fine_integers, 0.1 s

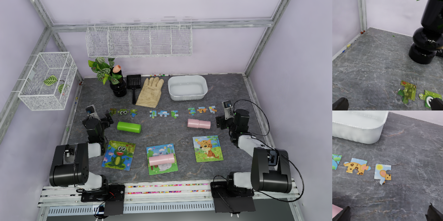R 367 -313 104, 84 10 -53, 20 -97 13, 79. L 379 362 114, 93 23 -30, 27 -96 10, 92. Camera -144 12 970, 53 -1 -85, -3 -100 0
36700,-31314,10444,27020,3843,15213,7863,37932,36206,11420,-24279,-4241,-18123,9200

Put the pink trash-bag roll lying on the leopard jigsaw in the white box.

36277,-29118,11060,27739,8173,14825,7792,37932,36206,11420,-24279,-4241,-18123,9200
